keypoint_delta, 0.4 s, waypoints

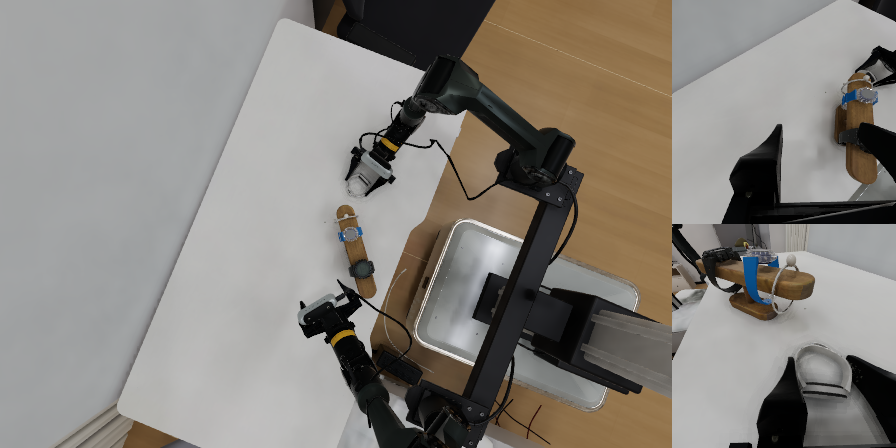R 63 1091 176, -56 46 -70, -78 1 63, 64. L -35 931 -117, -37 73 58, 86 3 51, 92. Camera 1107, 0 100 6, 100 0 0

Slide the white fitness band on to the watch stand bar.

R500500500468501526532500474 L467484477454489510473484469
